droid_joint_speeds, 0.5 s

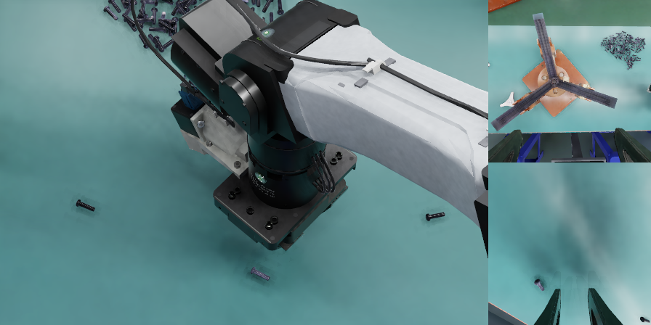R joints 49 124 94 -62 0 -7, 263 -10 30, -2 -3 -100, 83 -55 0, 28. L joints 13 77 99 -85 7 10, 272 350 316, 48 -2 -88, 0 -100 2, 92. Camera -95 -25 836, 45 6 -89, 16 -99 1

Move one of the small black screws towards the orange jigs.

[0.10, -0.03, -0.10, 0.08, -0.01, -0.16, 0.70, 0.00, 0.00, 0.00, 0.00, 0.00, 0.00, 0.00]
